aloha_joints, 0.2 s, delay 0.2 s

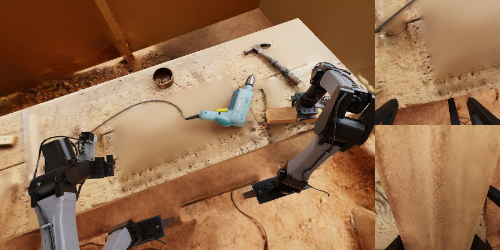R joints -38 110 75 -60 1 67, 255 -499 46, -7 6 -100, -96 27 8, 64. L joints 5 66 67 -67 4 18, 257 318 210, 40 -3 -92, -22 -97 -7, 92. Camera 14 -2 855, 40 -2 -92, -29 -95 -10
[0.093, 1.160, 1.168, -1.162, 0.073, 0.316, 1.00, -0.669, 1.913, 1.315, -1.048, 0.011, 1.173, 0.70]

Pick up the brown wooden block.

[0.093, 1.160, 1.168, -1.162, 0.073, 0.316, 1.00, -0.441, 1.549, 1.227, -1.236, 0.006, 1.257, 0.26]
